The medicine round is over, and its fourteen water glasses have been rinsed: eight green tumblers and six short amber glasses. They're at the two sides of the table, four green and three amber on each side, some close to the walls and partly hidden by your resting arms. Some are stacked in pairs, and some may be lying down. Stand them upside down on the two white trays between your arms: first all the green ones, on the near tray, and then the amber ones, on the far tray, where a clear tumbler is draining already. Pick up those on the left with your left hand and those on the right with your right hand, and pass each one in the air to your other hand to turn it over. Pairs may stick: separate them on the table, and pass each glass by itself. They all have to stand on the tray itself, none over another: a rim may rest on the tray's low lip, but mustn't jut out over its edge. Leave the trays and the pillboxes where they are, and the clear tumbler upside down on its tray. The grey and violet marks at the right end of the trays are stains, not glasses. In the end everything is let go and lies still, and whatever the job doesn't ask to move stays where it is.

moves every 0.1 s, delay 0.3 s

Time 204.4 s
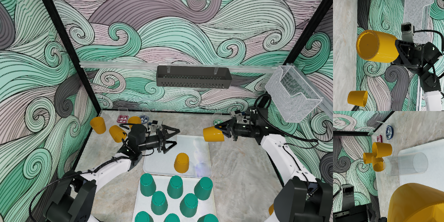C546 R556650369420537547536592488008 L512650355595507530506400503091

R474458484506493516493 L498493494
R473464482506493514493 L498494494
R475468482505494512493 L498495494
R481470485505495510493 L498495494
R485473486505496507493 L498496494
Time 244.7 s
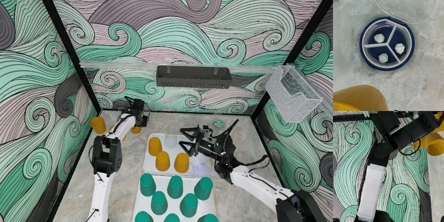C546 R514647353414504551502600495092 L457698413500586551599506490012

R497493501 L502500502
R498494501 L502489500500502499490
R499497500 L502477498
L505465492500502494490
L508456487499501490490
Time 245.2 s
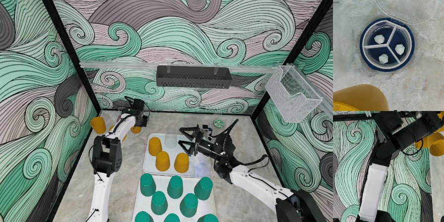C546 R513646353414502551501600497092 L457698413500586551599506490012

L508455483499501488490
L512444478500500482490
L515436475502500476490
L519433472502499472490
L521439469501500470490
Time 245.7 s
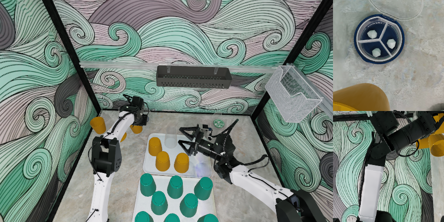C546 R513646353414502552500600497092 L459694411507588546599498489011

L523449468500500469490
L525455467499501468490
L526455470499501468490
L526448473502500468490
L526444474503500467490
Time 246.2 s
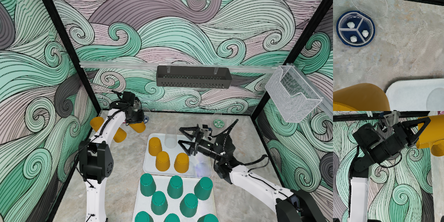C546 R513646353414502552500600497092 L463678401532583545594468492011

L526442473504501467490
L526440474504501466490
L526441474504501467490
L526442473504501467490
L525442472504502467490
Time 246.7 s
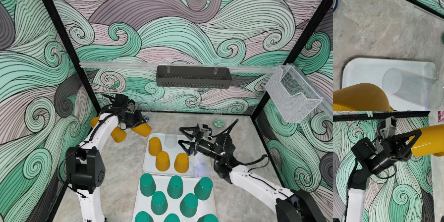C546 R513646353414502552500600497092 L469668391558570541577437499011

L524441472505502466490
L523440472505502466490
L523439472505502466490
L524437472506502467490
L519445479507503475490
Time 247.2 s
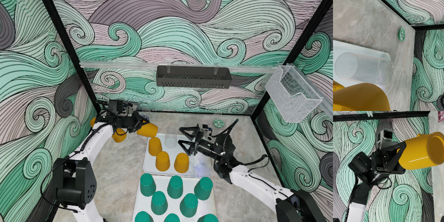C546 R513646353414502552500600497092 L476657381578548541550414506011

L521449479508503480490
L524454479508504484490
L525460475507504486490
L522463476507504487490
L516466480508503490490
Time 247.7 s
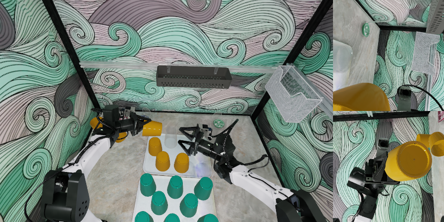C546 R513646353414502552500600497092 L480647375587524544521403511011

L514470483508502492490
L513473485508502495490
L513475485507502496490
L512477485507502497490
L511479485507501497490
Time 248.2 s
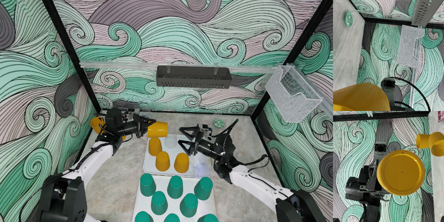C546 R513646353414502552500600497092 L486643370589514543510401512011

L511480485507501497490
L508480486507501498490
L506480488507501498490
L504480489508501498490
L503480490507501498490
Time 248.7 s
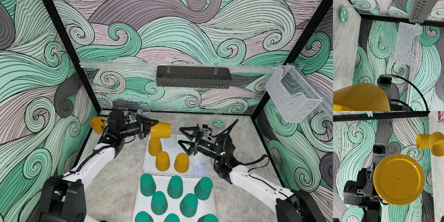C546 R513646353414502552500600497092 L490642368590512542508401512011

L504481489507501499490
L504481489507501499490
L504481489507501499490
L504481489507502499490
L504481489507502499490
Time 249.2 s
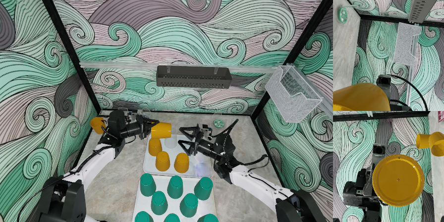C546 R513646353414502552500600497092 L490641368590512543508401512011

L504481489507502499490
L504481489507502499490
L504481489507502499490
L504481489507502499490
L503483490507502499490
L502489493505501499490
L501497497
L501503499
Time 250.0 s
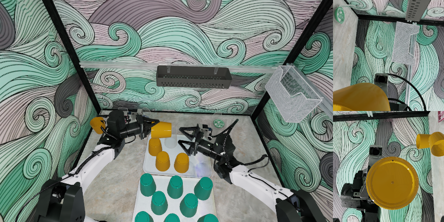C546 R513646353414502552500600497092 L490638367590510543507401509011

L501503499
L501502499
L501502499
L501502499
L501502499
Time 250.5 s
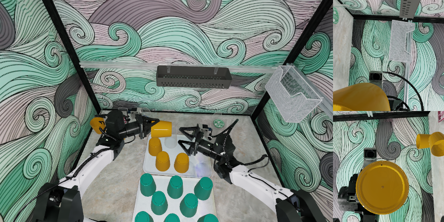C546 R513646353414502552500600497092 L491636365590508543506400505011

hold
hold
hold
hold
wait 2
L505503499500501501490
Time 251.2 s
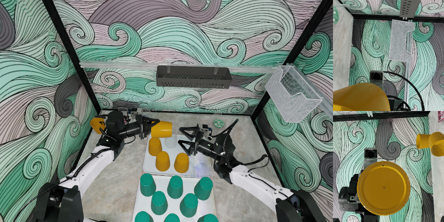C546 R513646353414502552500600497092 L491636365590508543506400505011

L509505499500501503490
L513507497500501504490
L514509498500499505490
L519508495499498504490
L523506492499497503490
L525504489499497502490
L523503489499497502490
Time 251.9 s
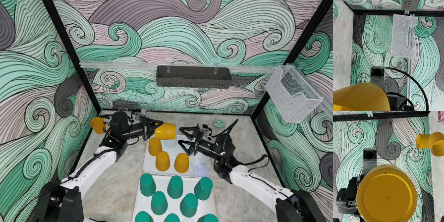C546 R513646353414502552500600497092 L496637363591509540508400504011

L517500493500496502490
L512500496499496501490
R500500500500500500460 L505501500499495501490
R500500500500500500460 L500502502498496501490
R500500500500500500460 L497502504498496501490
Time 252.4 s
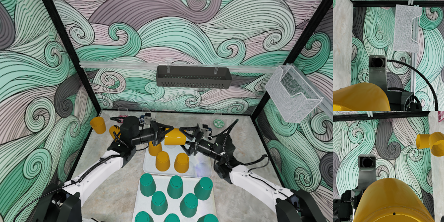C546 R513646353414502552500600497092 L507638356592511538510401503011

R500500501500500500460 L497502504498496501490
R500500501500500500460 L497502504498496501490
R500499500500500500460 L497502504498496501490
L496502504498496501526
L496502504498496501526
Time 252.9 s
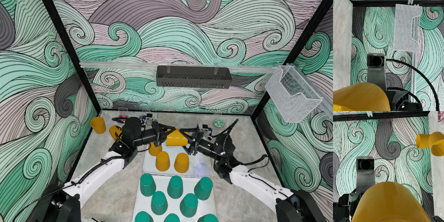C546 R513646353414502551500600497074 L508638356592511539511401503011

L496503504498497501520
L497505503
R511501501500500498490 L486505500
R521502501501500497490 L475505498
R524505504501499493490 L463507498498499504500
